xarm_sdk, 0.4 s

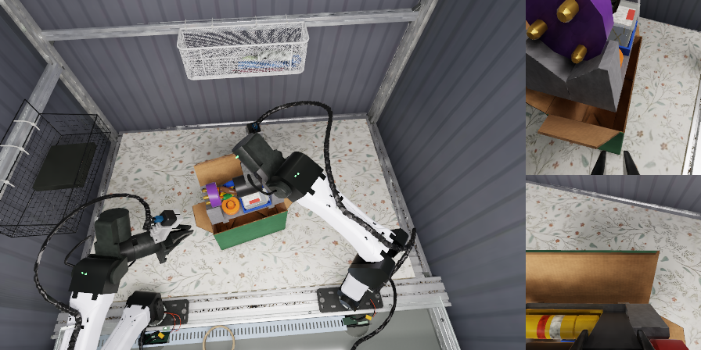R 316 -42 341, 68 18 -71, 25 -97 0, 34. L 173 155 256, 41 -78 -47, -89 -46 -1, 12. Camera -87 -37 962, 51 -2 -86, -7 -100 -1
right.set_servo_cartesian([316.4, -42.1, 341.0, 179.6, -44.9, 15.0])
right.set_gripper_position(309)
left.set_servo_cartesian([172.5, 155.0, 256.3, -178.9, -61.8, -63.5])
left.set_gripper_position(112)

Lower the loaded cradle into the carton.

right.set_servo_cartesian([313.6, -40.7, 324.0, 182.1, -45.8, 14.2])
right.set_gripper_position(0)
left.set_servo_cartesian([172.6, 155.1, 256.3, -178.7, -61.7, -63.6])
left.set_gripper_position(106)
